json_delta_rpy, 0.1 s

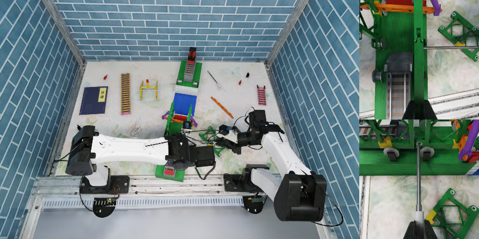R 156 -179 110, 14 77 -63, 98 -18 -1, 11. L 99 -23 170, 50 -9 -86, -19 -98 -1, 11. Camera -171 13 890, 49 -3 -87, -1 -100 2

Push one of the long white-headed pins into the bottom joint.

{"right": {"position": {"x": 0.1, "y": 0.8, "z": 0.0}, "grip": 0.00}, "left": {"position": {"x": 0.0, "y": 0.4, "z": 0.0}, "grip": 0.00}}
